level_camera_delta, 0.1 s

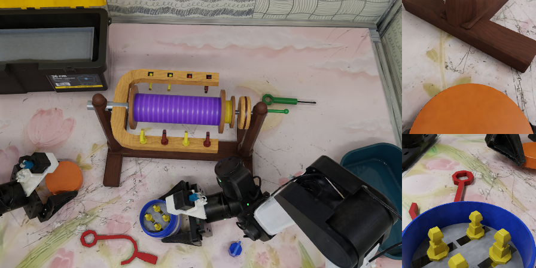R -40 814 186, -93 32 -17, -17 2 99, 78. L -270 818 272, 69 52 49, 57 1 -82, 78. Camera 843, 4 90 43, 100 -4 0

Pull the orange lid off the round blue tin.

R507493493502495502459 L503514493497500499459
